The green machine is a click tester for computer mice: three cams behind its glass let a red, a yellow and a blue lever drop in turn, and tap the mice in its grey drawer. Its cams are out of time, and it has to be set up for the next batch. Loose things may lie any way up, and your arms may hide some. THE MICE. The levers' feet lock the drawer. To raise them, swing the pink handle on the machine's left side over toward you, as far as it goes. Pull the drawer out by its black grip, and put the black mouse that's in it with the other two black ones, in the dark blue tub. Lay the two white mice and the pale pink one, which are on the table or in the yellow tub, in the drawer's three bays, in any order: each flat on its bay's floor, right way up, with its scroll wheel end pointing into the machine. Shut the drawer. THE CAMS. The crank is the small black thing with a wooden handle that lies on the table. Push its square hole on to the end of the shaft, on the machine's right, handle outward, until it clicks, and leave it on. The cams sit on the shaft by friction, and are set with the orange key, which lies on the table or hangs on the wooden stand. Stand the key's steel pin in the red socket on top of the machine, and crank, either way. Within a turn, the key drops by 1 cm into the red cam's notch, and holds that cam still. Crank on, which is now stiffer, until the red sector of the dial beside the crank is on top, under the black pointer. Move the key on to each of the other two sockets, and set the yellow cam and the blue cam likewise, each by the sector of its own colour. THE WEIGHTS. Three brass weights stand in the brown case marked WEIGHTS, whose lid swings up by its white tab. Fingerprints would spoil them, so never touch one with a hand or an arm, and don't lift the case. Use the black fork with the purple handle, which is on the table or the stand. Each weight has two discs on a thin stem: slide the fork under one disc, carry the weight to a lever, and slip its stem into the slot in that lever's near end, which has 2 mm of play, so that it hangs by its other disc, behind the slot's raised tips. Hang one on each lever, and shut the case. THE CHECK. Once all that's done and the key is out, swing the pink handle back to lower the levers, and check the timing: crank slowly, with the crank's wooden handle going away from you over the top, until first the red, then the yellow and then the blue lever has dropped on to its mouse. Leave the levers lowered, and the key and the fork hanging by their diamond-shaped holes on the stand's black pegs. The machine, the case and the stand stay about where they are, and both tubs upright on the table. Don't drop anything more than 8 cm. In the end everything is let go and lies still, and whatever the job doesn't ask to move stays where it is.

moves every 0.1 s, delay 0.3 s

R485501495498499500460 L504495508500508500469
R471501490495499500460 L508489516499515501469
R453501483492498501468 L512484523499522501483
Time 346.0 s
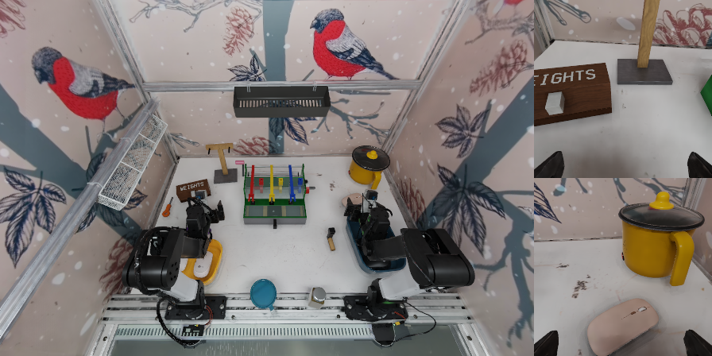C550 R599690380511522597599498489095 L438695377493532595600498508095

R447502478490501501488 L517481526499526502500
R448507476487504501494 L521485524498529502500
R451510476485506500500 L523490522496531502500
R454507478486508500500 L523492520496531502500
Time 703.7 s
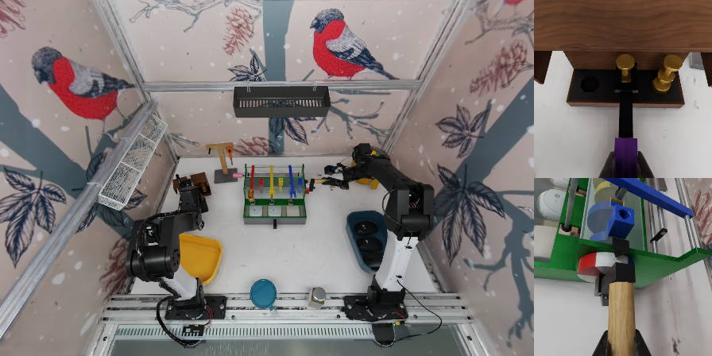C550 R560683398426564522498466594018 L419702384471562573594501535016

L497501504
L499501501
hold
L500502499
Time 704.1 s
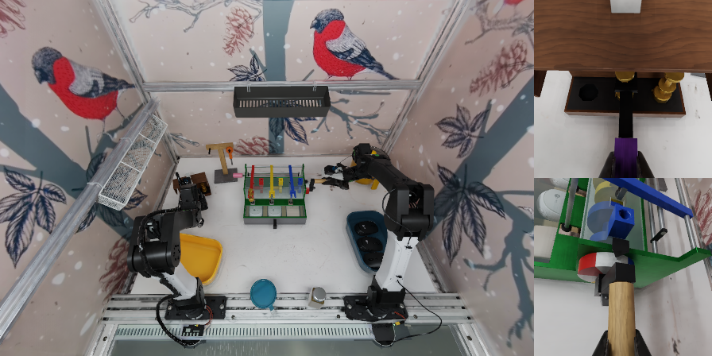C550 R560683398426564522498466594018 L418702387471561574593501536016

L500502499
L500502499
L500502499
L500502499
L500502499
L500502499
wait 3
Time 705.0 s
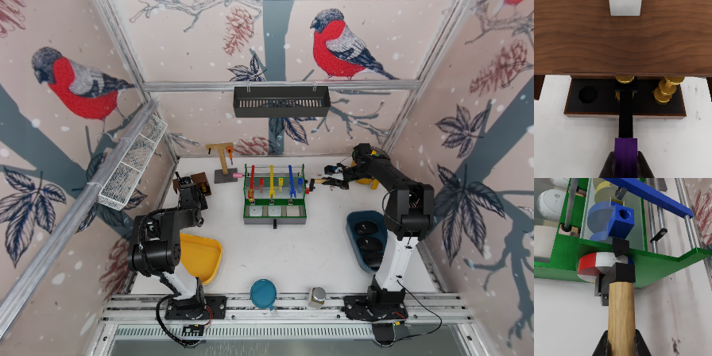C550 R560683398426564522498466594018 L418702387472562574594501535016

L499496499
L499491499501500500490
L500483499505500501490
L500476498509500502490
L503474489511500503490
L507477480511500503490
L509482473510500503490
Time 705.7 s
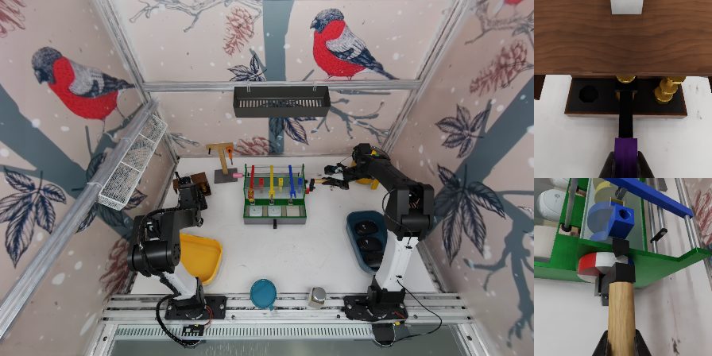C550 R560683398426564522498466594018 L418700387472561574594501535016

L510483472510499503490
L514482469509499503490
L517481467509499503490
L522475470508500502490
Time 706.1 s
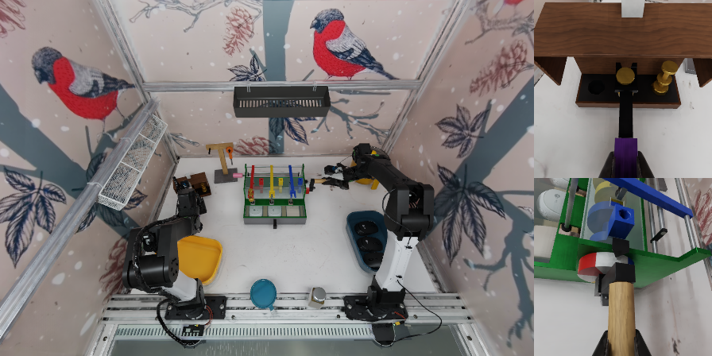C550 R560683398426564522498466594018 L420698378471557577594501535016

L524475470506500501490
L522480474503499500490
L523485473501499499490
L523489471498498499490
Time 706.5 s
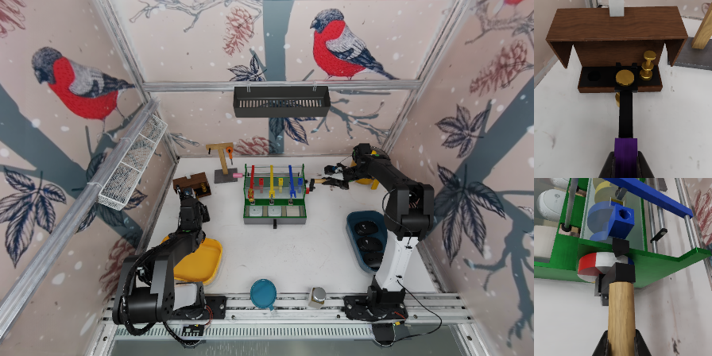C550 R560683398426564522498466594018 L428691370473549583595501530016

L523489471497498499490
L522485471498498500490
L521480473499497500490
L520477476501496500490
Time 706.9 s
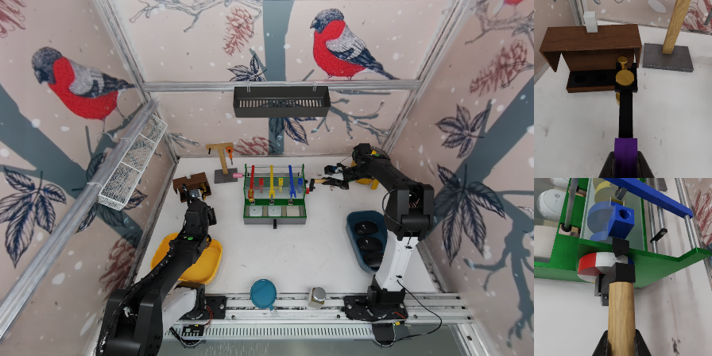C550 R560683398426564522498466594018 L438685363478548585597501525016

L520475476501496499490
L519476475501495500490
L516477475501495500490
L517478476502495500490
